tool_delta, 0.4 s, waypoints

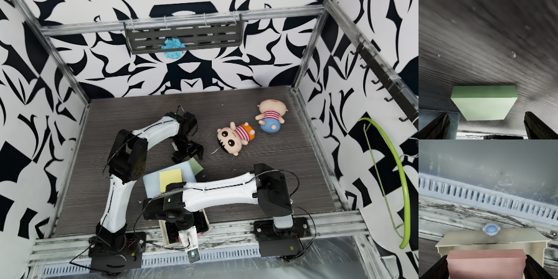R -83 801 151, 7 97 -23, -95 0 -31, 73. L -91 884 457, 29 91 -31, 75 -2 66, 78. Camera 909, -2 83 55, 100 2 0

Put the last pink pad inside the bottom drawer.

R505508497501504494486 L504498508502500500499
